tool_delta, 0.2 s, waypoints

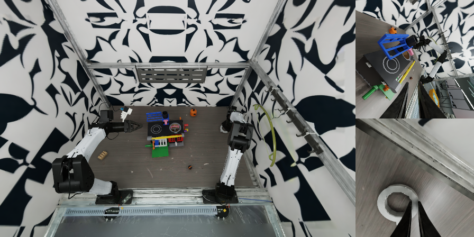R 418 870 592, 20 97 13, 54 0 -84, 12. L -215 631 458, 93 26 27, 36 -81 -47, 21. Camera 891, 1 77 63, 100 -1 0

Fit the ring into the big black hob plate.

R493513480492496504488 L500500500500499499501
